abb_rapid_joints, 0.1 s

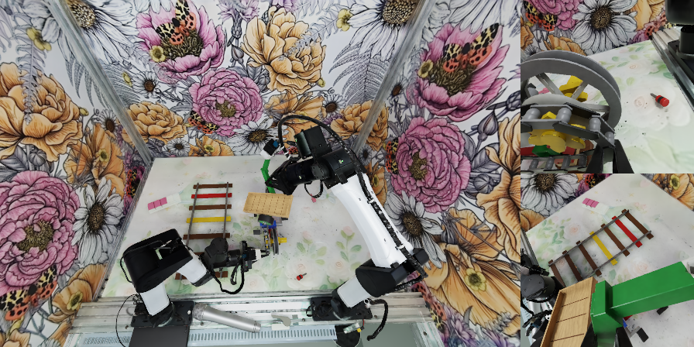R joints 27 92 113 -73 -29 -16, 293 -64 368, 28 68 -68, 83 -53 -19, 14. L joints -53 105 19 73 28 25, 169 -48 96, 15 -97 -19, -94 -9 -32, 8. Camera -98 -26 885, 63 -1 -77, -3 -100 0
T_ROB_R: MoveAbsJ [26.5,91.6,113.1,-72.9,-29.3,-16.1], vmax, fine, tool0;
T_ROB_R: g_MoveTo 13.8;
T_ROB_L: MoveAbsJ [-52.6,105.2,19.0,73.4,28.2,24.6], vmax, fine, tool0;
T_ROB_L: g_MoveTo 8.0;

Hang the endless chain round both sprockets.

T_ROB_R: g_MoveTo 0.0;
T_ROB_L: MoveAbsJ [-52.5,105.1,18.4,73.9,28.2,25.2], vmax, fine, tool0;
T_ROB_L: g_MoveTo 0.0;
